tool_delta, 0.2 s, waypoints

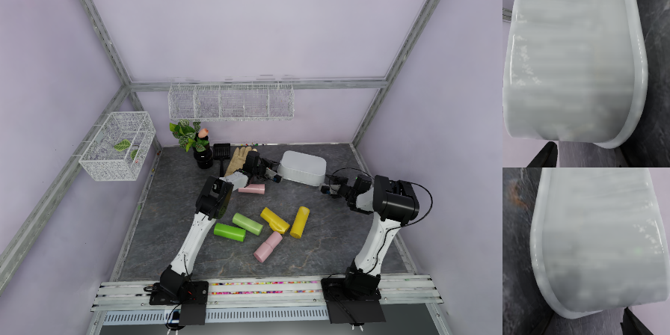R 374 838 594, -51 35 79, 15 -86 48, 45. L 134 840 678, 83 35 43, -17 90 -41, 45. Camera 870, 0 78 63, 100 0 0

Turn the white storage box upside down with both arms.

R512495499510504480501 L527514503485509518501
